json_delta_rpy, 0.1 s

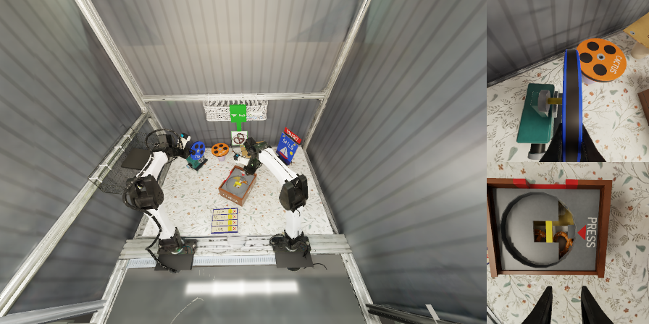R 359 -89 193, 12 26 -96, 88 -48 -2, 30. L 527 284 215, 64 -45 -62, -53 -85 7, 14. Camera -135 -67 901, 63 1 -78, -2 -100 -2

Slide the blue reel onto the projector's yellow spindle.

{"right": {"grip": 0.32}, "left": {"position": {"x": 0.9, "y": 1.8, "z": -0.3}, "rotation": {"roll": -0.1, "pitch": 0.1, "yaw": -0.1}, "grip": 0.00}}
